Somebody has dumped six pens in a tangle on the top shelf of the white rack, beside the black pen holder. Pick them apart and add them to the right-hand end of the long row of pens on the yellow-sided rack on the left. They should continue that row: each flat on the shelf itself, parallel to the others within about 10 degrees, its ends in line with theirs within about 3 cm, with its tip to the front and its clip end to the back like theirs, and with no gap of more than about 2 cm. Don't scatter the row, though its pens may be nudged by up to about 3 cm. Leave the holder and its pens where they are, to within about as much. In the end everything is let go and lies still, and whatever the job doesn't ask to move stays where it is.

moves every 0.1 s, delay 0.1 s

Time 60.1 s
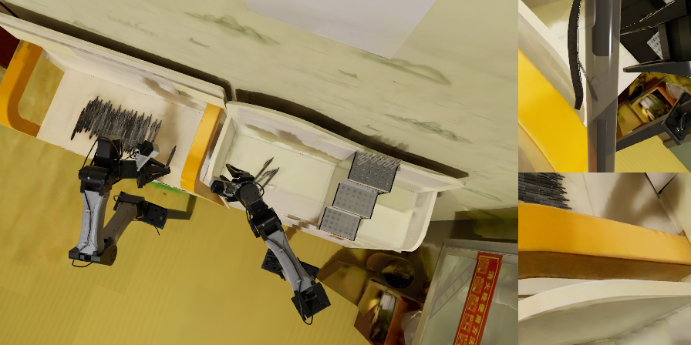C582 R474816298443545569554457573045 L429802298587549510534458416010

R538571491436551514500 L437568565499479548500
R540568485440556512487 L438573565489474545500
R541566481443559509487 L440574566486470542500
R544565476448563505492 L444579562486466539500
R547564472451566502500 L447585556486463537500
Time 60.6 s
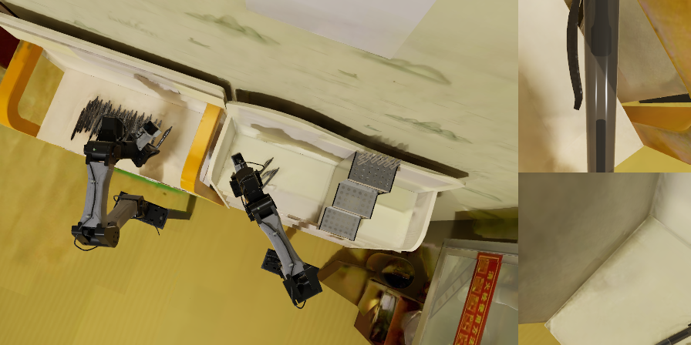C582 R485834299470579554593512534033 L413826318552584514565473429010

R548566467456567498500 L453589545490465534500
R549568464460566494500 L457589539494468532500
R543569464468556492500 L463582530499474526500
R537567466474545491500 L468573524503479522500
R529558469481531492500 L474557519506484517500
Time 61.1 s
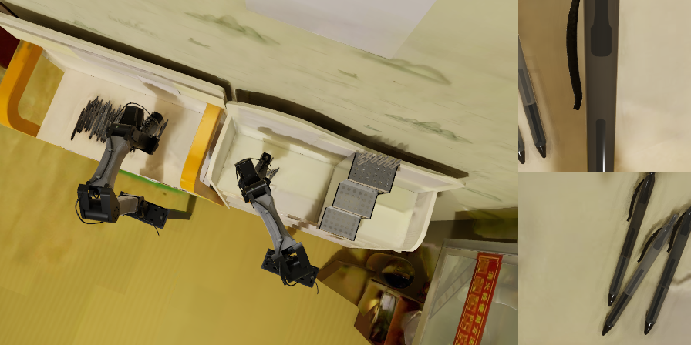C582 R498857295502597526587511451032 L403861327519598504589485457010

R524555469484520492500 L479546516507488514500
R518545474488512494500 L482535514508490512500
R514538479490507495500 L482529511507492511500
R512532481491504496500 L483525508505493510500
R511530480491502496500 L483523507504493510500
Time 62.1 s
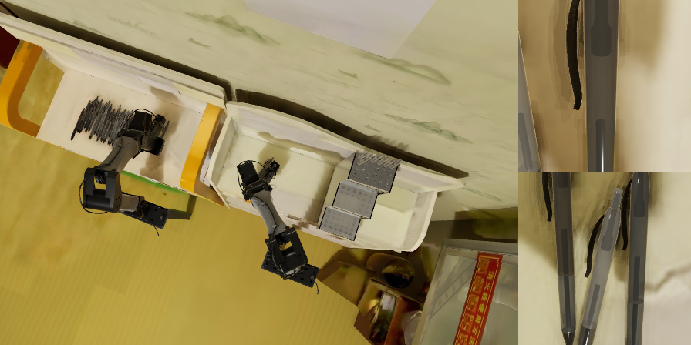C582 R501871293508597521577507436032 L402874330515598510592490462010

R513519476488500495500 L482511500501494510500
R513519476488500495500 L482511500501494510500
R512518476488500495500 L482511500501494510500
R513518476488500495500 L482511500501494510500
R513518476488500495500 L482511500501494510500
R513518476488500495500 L483509500501495509500
R513518476488500495500 L486506501501496507500
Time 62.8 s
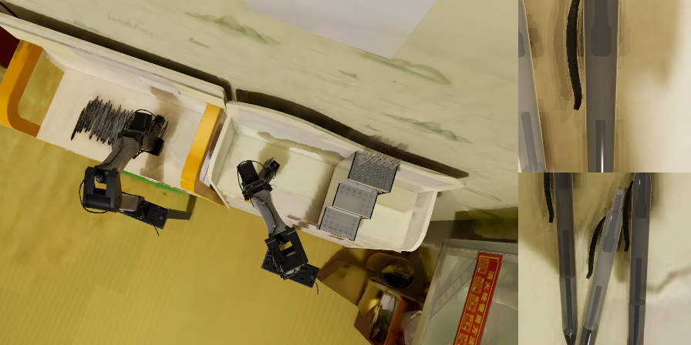C582 R501871293508597521577507436032 L401876330513599510593492464010

R513518476488500495500 L487504502502498507500
R511516478489500495500 L487504502502498507500
R508511482491500496500 L487504502502498507500
R505505487494499497500 L488504502502498507500
R504502490496499498500 L488504502502499507500
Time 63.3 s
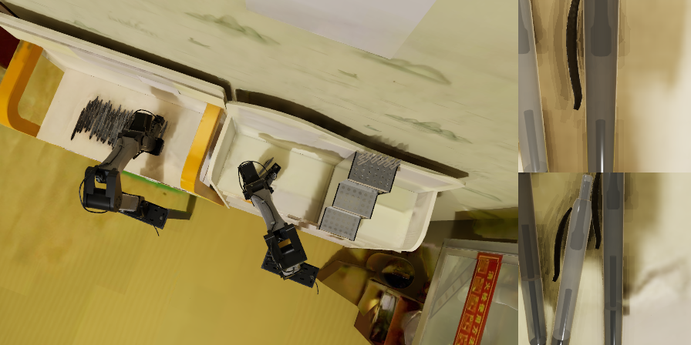C582 R503875290511598515576502435032 L401876330512599510593492465010

R504502490496499498500 L487504502502499507500
R504502490496499498500 L487504502502499507500
R503501491496500498500 L488504502502499507500
R503501491496500498500 L487504502502499507500
R503501492496500499500 L488504502502499507500
R503501493497499499500 L488504502502499507500
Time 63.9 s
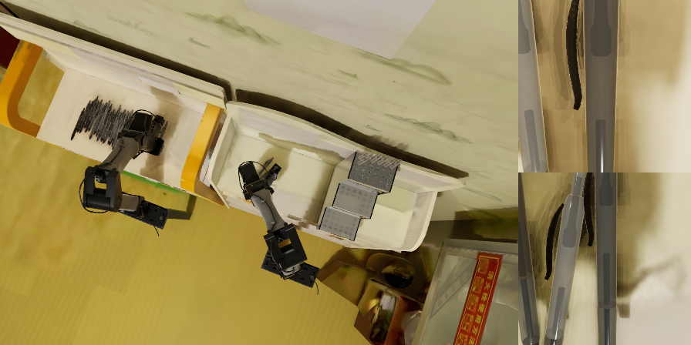C582 R504875289511598514576500435032 L401876330512599510594492466010

R502501494497499499500 L487504502502499507500
R502501494 L487504502502499507500
R502501494 L484500502502498509500
R502501494 L481497502503498512500
R502501494 L481496501503498512500
R502501495 L481495501503498512500
R501501496 L485495500503498509500
R501500497 L488495500502499507500
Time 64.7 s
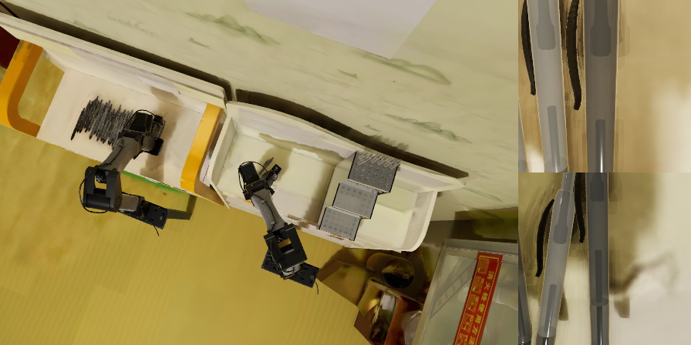C582 R504875288512598512576499436032 L399876330506599511594499466010

R500500498 L490495500502499506500
L491495499502499505500
L491495500502499505500
L491495500502499505500
L491495500502499505500
L491495499502499505500
L491495499502499505500
L493496499502499504500
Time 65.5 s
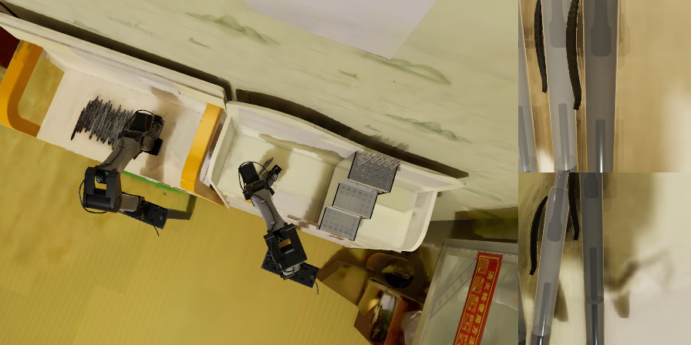C582 R504875288513599512577498436032 L398876331503599512594501466010

L494496500501499503500
L495496500
L496496500
L496496501
L496496501
L496496501
L496496501
L496496501
L496496501
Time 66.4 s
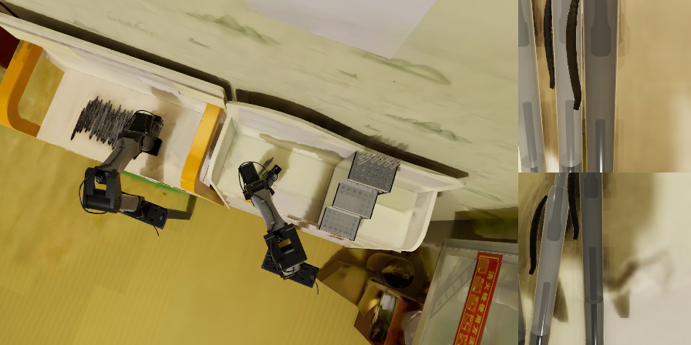C582 R504875288513599512577498436032 L397876331502599513594503467010

L497496500
L498497500
L499498499
hold
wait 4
R499505501 L503500498
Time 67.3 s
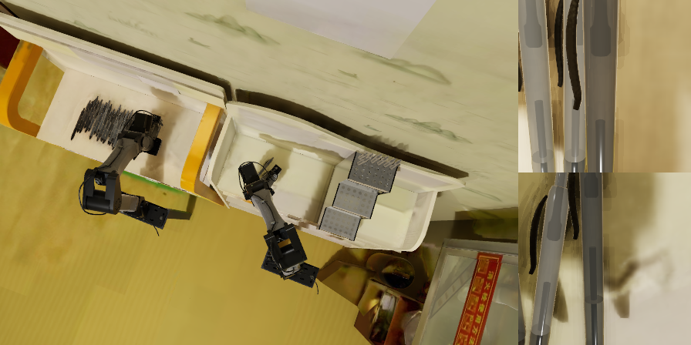C582 R504875287512599511577498436032 L396875331501599514594504467010

R499510501 L507501497
R499514501 L506502497
R498516502 L504504498
R498513504 L500504498
R497509506503500501500 L500505498
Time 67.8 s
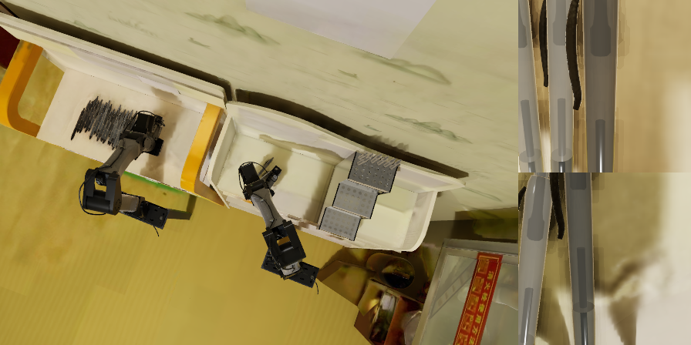C582 R505879286514599509577495436032 L398875330500599514594504467010

R497505506504500501475 L500505498500500500506
R497503505503500501475 L500505499500500500506
R498503504503501501487 L500504499500500500505
R498503504 L500504500
R498497505 L500498501
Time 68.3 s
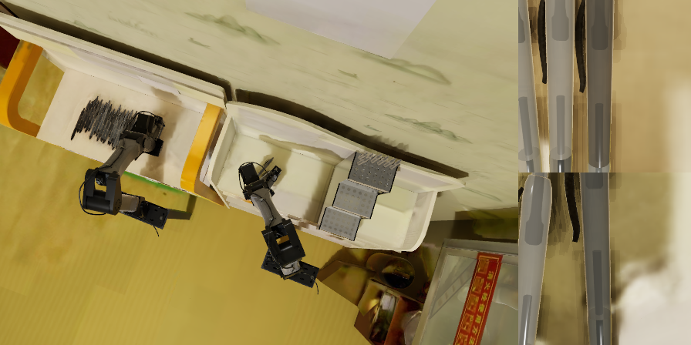C582 R505879287513599510577496436010 L398875330500599513594504468015

R498491505 L500492501
R496477507503500501504 L501480503
R494463508504500502500 L502468505500501499500
R484441512511500505500 L507449507501504496500
R476423514517500508500 L510436504500506494500
